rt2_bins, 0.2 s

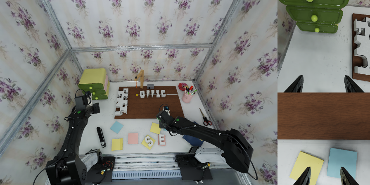R 243 -146 89, 57 1 -82, -1 -100 -1, 48. L 323 361 186, 70 10 -71, 14 -99 0, 68. Camera -124 35 866, 64 0 -77, -2 -100 -2

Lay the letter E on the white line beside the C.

0 105 132 126 128 128 129 130 128 128 128 128 128 128 74
